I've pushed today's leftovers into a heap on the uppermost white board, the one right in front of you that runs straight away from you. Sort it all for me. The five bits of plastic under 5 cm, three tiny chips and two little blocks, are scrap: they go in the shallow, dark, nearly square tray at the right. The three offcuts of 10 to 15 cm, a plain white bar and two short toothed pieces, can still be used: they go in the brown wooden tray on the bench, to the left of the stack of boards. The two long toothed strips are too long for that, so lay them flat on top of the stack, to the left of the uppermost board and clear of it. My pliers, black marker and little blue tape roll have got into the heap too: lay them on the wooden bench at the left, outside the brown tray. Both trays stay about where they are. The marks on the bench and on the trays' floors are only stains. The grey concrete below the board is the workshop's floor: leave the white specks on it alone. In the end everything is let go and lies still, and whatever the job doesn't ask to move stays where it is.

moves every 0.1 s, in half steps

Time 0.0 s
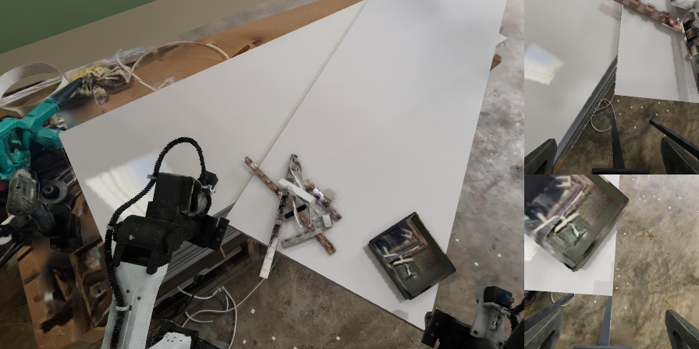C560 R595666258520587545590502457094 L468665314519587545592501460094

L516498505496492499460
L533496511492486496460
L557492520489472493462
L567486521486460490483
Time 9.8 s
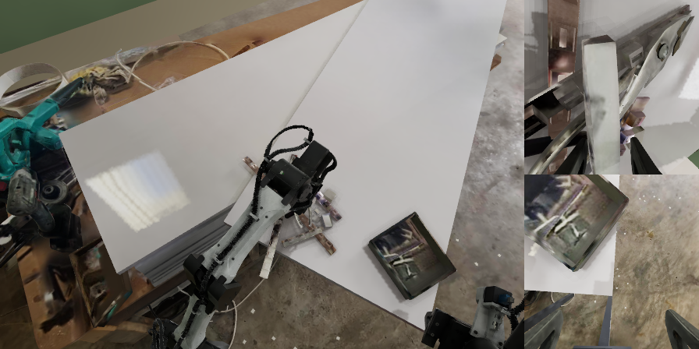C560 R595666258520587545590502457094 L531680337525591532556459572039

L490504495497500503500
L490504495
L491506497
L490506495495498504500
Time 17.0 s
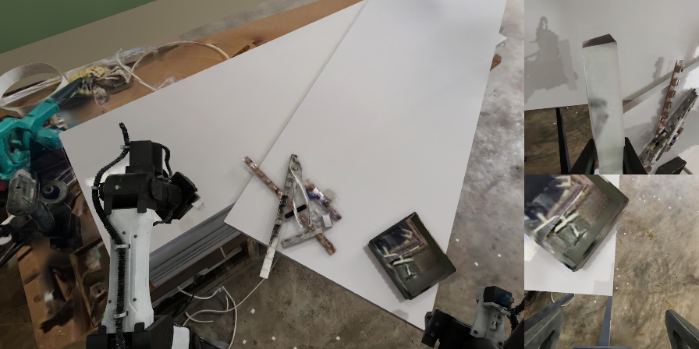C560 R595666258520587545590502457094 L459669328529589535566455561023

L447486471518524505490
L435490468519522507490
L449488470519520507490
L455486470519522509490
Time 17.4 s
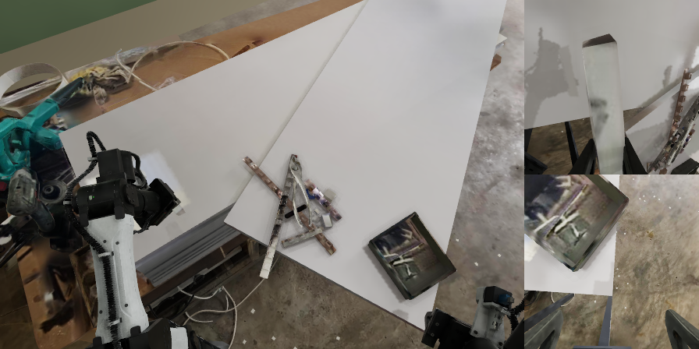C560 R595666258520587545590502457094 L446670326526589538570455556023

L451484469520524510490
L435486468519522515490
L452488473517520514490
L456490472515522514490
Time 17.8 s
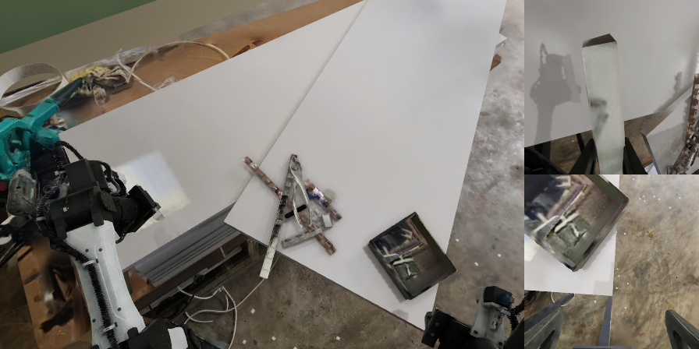C560 R595666258520587545590502457094 L434670323521588542575458551023

L451490469514522517490
L437490465513518521490
L453490471512518517490
L456492472508520518490
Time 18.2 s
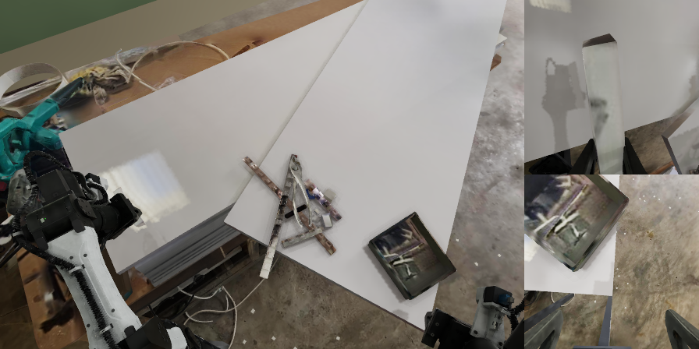C560 R595666258520587545590502457094 L423670319515588545580463547023

L446494469505520522490
L430496465504518526490
L444494474503516522490
L440496477501516523490
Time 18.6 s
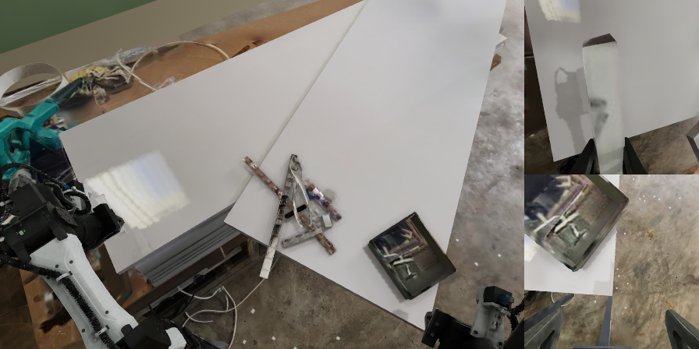C560 R595666258520587545590502457094 L413671314508589545585471544023

L435496479497518524490
L420498473496516526490
L436496478496516522490
L438498476494516521490
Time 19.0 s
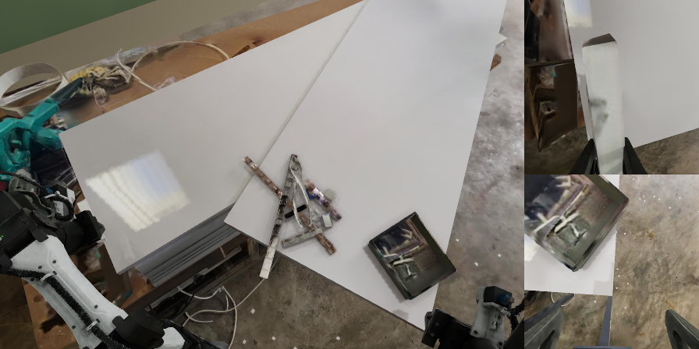C560 R595666258520587545590502457094 L401672310500591542589480542023

L433498475492516521490
L420502471490516522490
L436502476491514518490
L443518478490516514490
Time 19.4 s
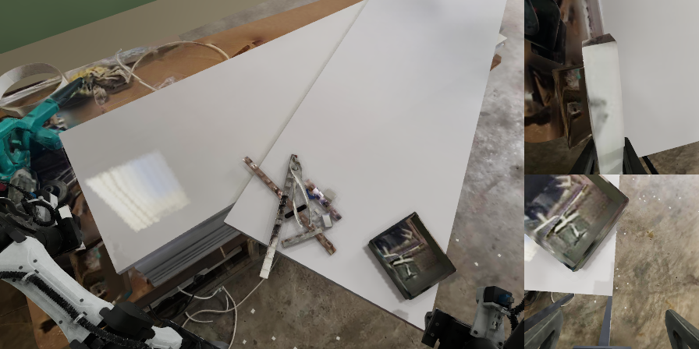C560 R595666258520587545590502457094 L390673306494593537591490540023

L445530479487516512490
L436542476485516511490
L447536483488514510490
L458550492489514504490
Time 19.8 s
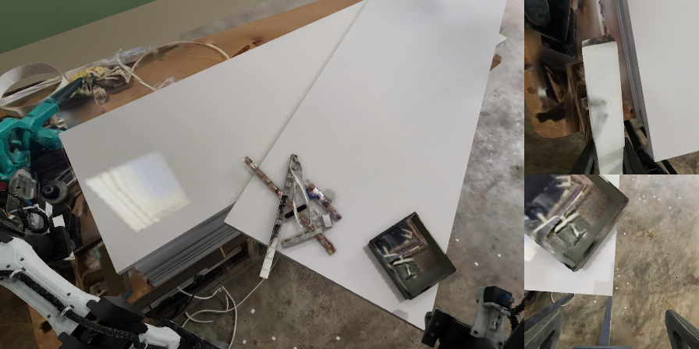C560 R595666258520587545590502457094 L382679302493595530593495537023

L471564501487516498490
L476586503484516490490
L478576503487512492490
L485576507488510489490
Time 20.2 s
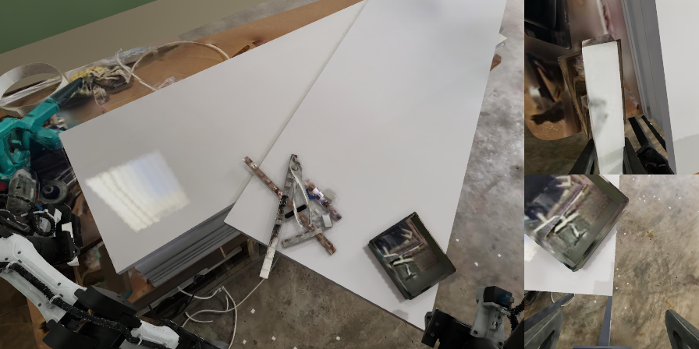C560 R595666258520587545590502457094 L380690301500598521594493533023

L493574511488510487490
L498586513484510482490
L499570511489508487490
L504572511489508487490
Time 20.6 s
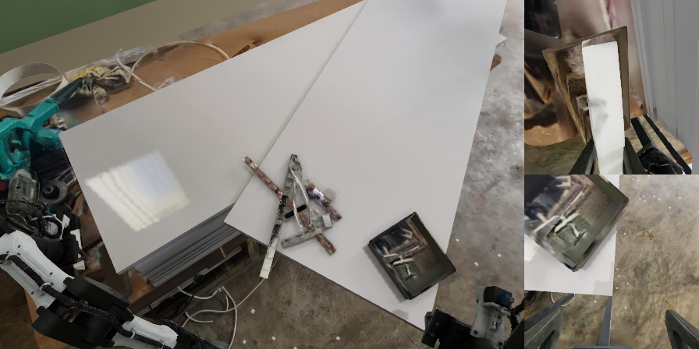C560 R595666258520587545590502457094 L379702301508599514594488533023

L507572517489508487490
L508586518486510483490
L506602519488508487490
L505604515493506492490
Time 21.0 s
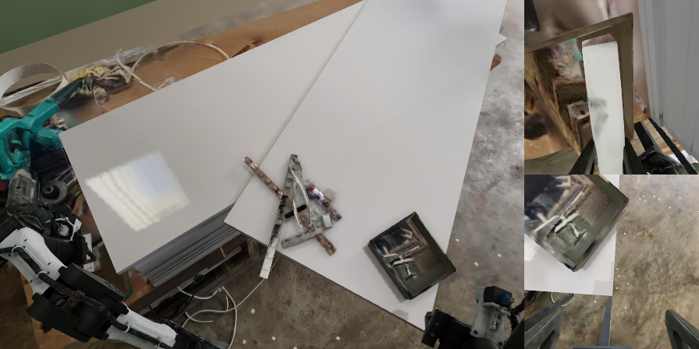C560 R595666258520587545590502457094 L379714302516599507593483532023

L501600516
L497568518
L495566518503504503490
L497562518
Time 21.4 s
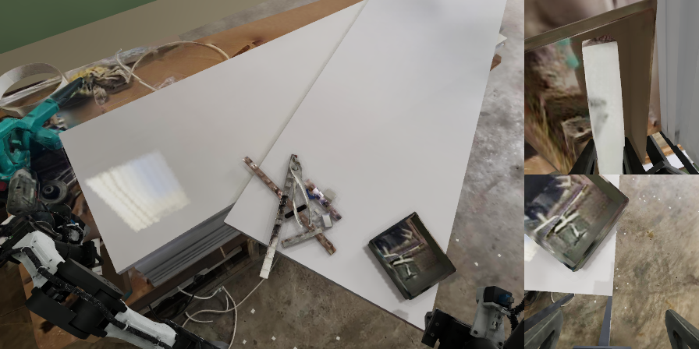C560 R595666258520587545590502457094 L379725302516599506593483531023

L500566515
L502556512
L502550512
L504542511
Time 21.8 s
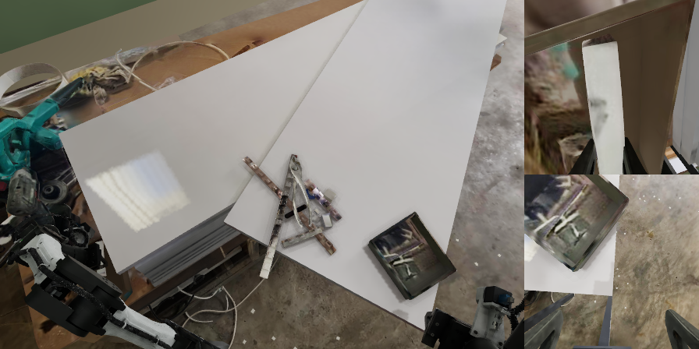C560 R595666258520587545590502457094 L379732303515599507594484531023

L506538511
L507534508
L513530507499502496490
L518526503500502492490
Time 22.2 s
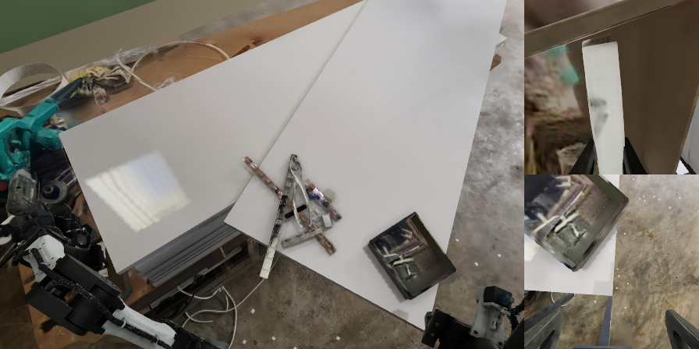C560 R595666258520587545590502457094 L378735303514599507594484531023

L523524499499502490490
L527522498500502485490
L525520499500502487490
L521516502500502487514
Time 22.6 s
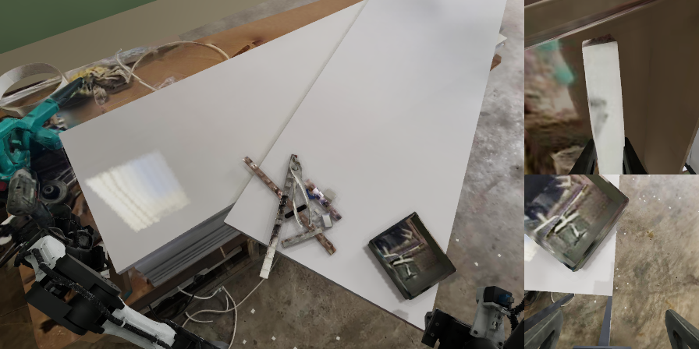C560 R595666258520587545590502457094 L379737302516599506593483531024

L521514502501502489514
L520512502501502489511
L520512502501502489500
L520512502501502489500
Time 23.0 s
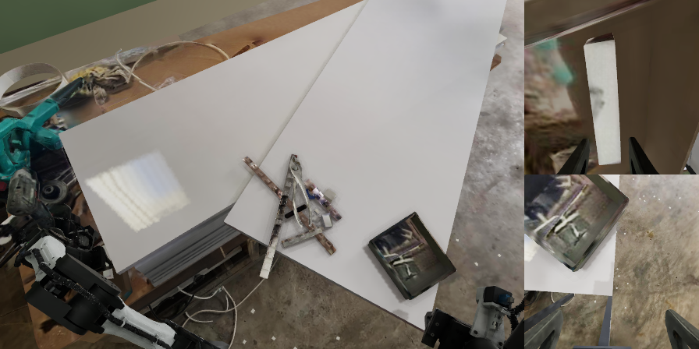C560 R595666258520587545590502457094 L379737302516599506593483531036

L520512502501502489500
L520512502501502489500
L518510503501502491500
L515504502502502493500
L513500500
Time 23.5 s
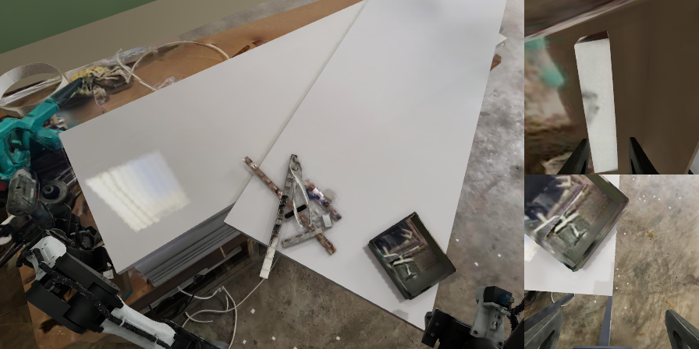C560 R595666258520587545590502457094 L381738302519598506593480532036

L509500501
L509500501
L506498500
L506498500
L506498500
L506498500
L506498500
L506498500
L506498500
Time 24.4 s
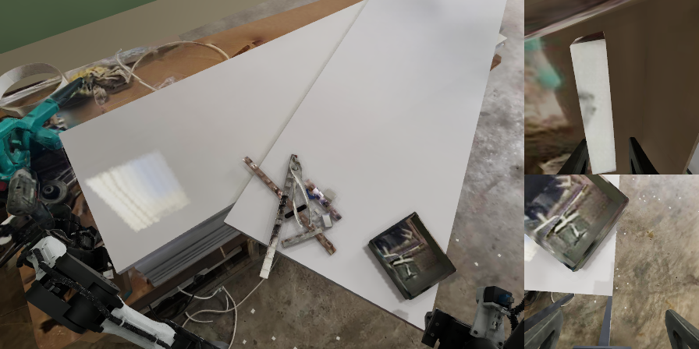C560 R595666258520587545590502457094 L381738303519598507593479531036

L506498498
L506498498
L504498499
L502498499
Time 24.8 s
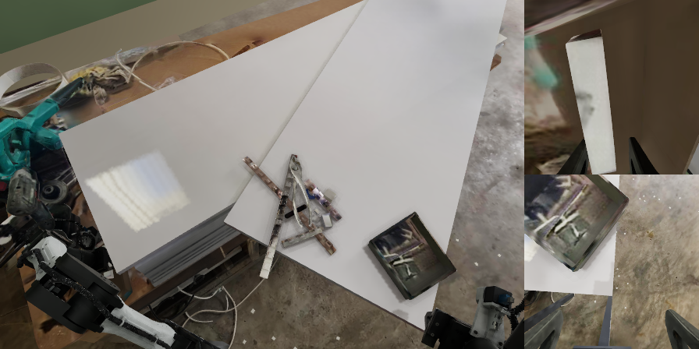C560 R595666258520587545590502457094 L382739302520598506593479531036

L503496501
hold
hold
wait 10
L496472499
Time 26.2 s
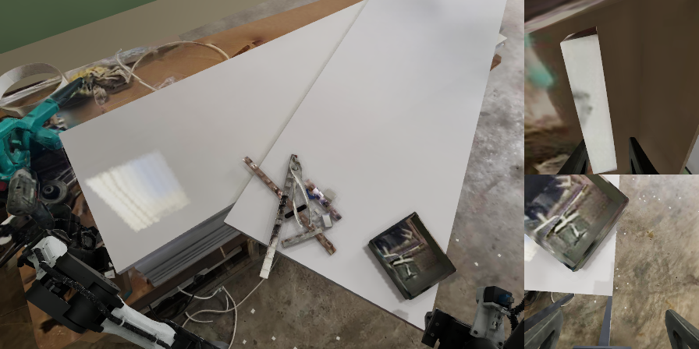C560 R595666258520587545590502457094 L382739302521598506593478530036

L493444498
L489400497
L482362497
L482338491507500510505
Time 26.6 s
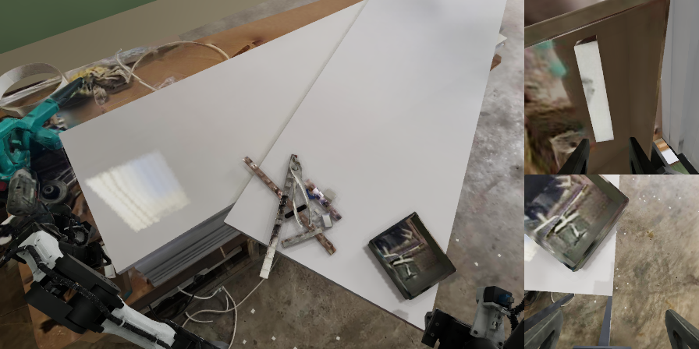C560 R595666258520587545590502457094 L380727304521598506593478530037

L488328483511498515505
L497328478515498522500
L494332475522496531500
L498338480526502536500
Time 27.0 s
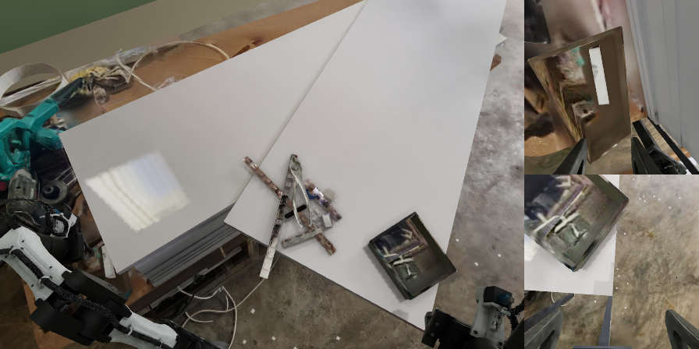C560 R595666258520587545590502457094 L379702303509599514595487528040

L500342485527508540500
L526352502525518538500
L550364514523524535500
L570398522517528526500
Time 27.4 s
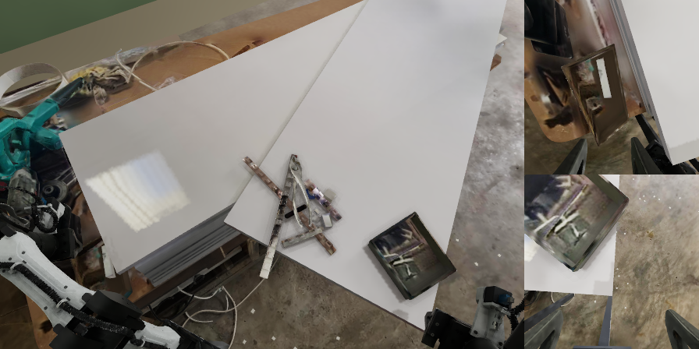C560 R595666258520587545590502457094 L384682303495597525598500520040

L579426532514530519500
L577448532511526513500
L548466520509516510500
L550474520509516510500
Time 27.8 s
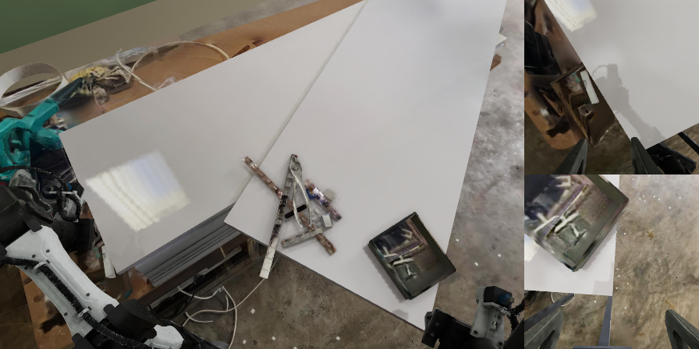C560 R595666258520587545590502457094 L396675308495595529600503506040

L557478522511518507500
L574478529511522507500
L554478525511516509500
L554478525511516507500
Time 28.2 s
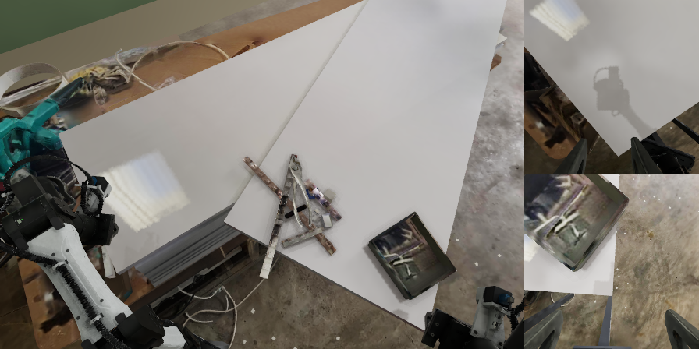C560 R595666258520587545590502457094 L408673311498595531600505492040

L556480526510516505500
L569480533510520505500
L551482524509512503500
L553480521511510503500
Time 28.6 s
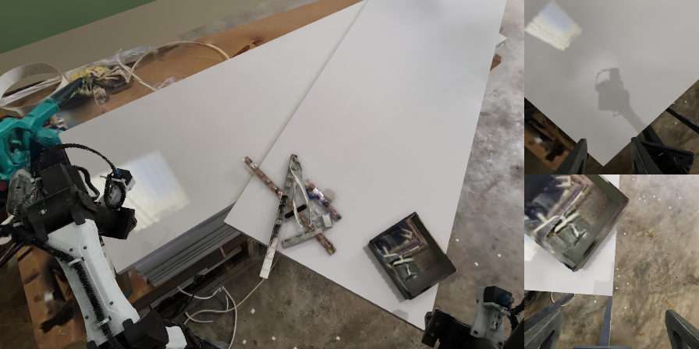C560 R595666258520587545590502457094 L418672316502595533598505479040

L557480522511512503500
L574478529514518504500
L555480522514512504500
L554480519513512502500
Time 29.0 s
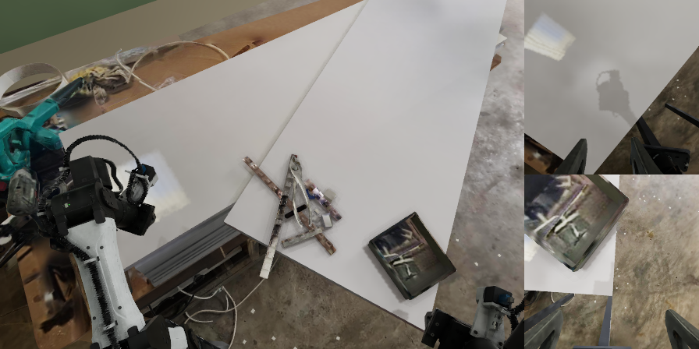C560 R595666258520587545590502457094 L430671319507594533594505466040

L558482517511512503500
L574482523511518503500
L556482518511512503500
L552482511513510502500
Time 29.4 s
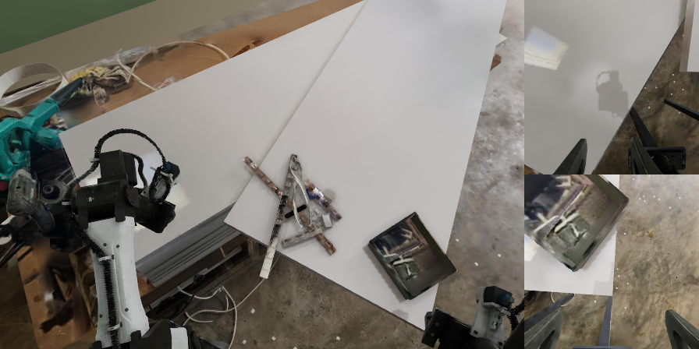C560 R595666258520587545590502457094 L442670321512594532589504454040

L555482508513512502500
L574482508513518502500
L554484510513512502500
L552488507511510503500
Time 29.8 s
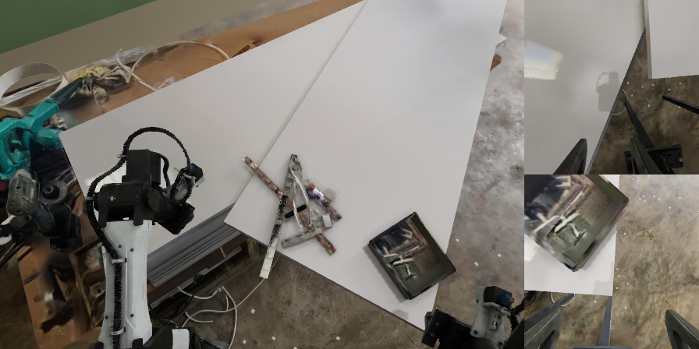C560 R595666258520587545590502457094 L454670320517594531582504443040

L556488503511512503500
L573488500511518503500
L551488503511510503500
L547488504511508503500
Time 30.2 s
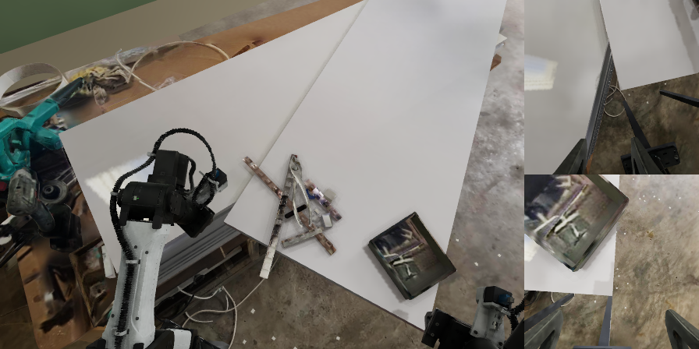C560 R595666258520587545590502457094 L466670318521594527574503432040

L551490503511510503500
L570490501511514501500
L552490507511508501500
L552492511511508503500
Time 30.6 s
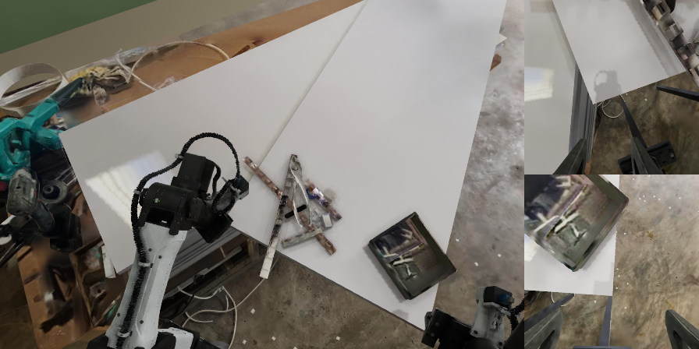C560 R595666258520587545590502457094 L477670315525594524565502424040

L559492513511508503500
L576492514511514503500
L557490522513506500500
L558490526513506500500
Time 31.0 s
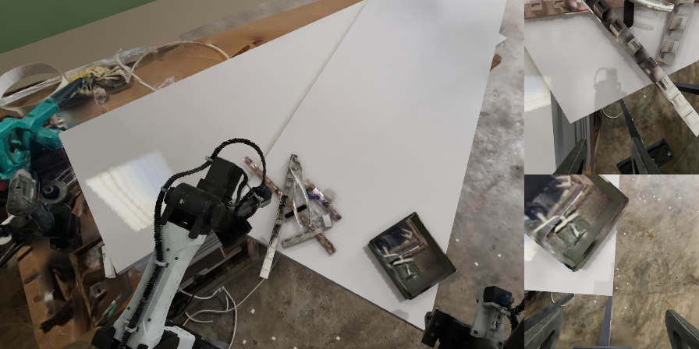C560 R595666258520587545590502457094 L488671312526595520555502417040

L564490524515506500500
L584488522515512500500
L567490525515506500500
L565492526515504500500
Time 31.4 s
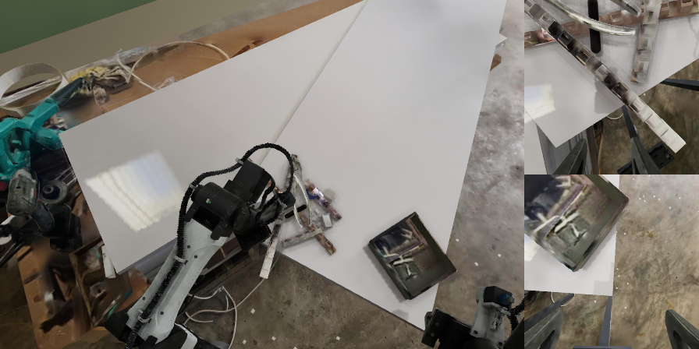C560 R595666258520587545590502457094 L499671310527595516546502411040

L569496520513504500500
L583496516513508500500
L563496520510504499500
L553500521509500501500
